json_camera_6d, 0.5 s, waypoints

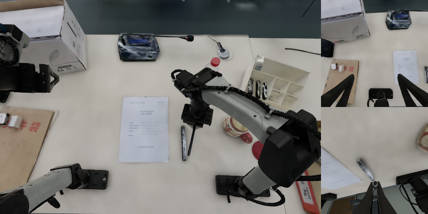R 133 74 649, 6 60 80, 95 21 -23, 8. L -338 -80 461, 2 -15 99, 100 4 -1, 94. Camera 728, 0 -34 -94
{"right": {"position": [0.133, 0.074, 0.649], "rotation": [0.301, -0.774, 0.557, 0.952, 0.207, -0.227], "gripper": 0.008}, "left": {"position": [-0.338, -0.080, 0.461], "rotation": [0.041, -0.987, -0.155, 0.999, 0.043, -0.010], "gripper": 0.094}}

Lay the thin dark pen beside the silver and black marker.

{"right": {"position": [0.065, 0.089, 0.691], "rotation": [0.020, -0.727, 0.686, 1.000, 0.006, -0.023], "gripper": 0.000}, "left": {"position": [-0.338, -0.080, 0.461], "rotation": [0.041, -0.987, -0.156, 0.999, 0.044, -0.011], "gripper": 0.094}}
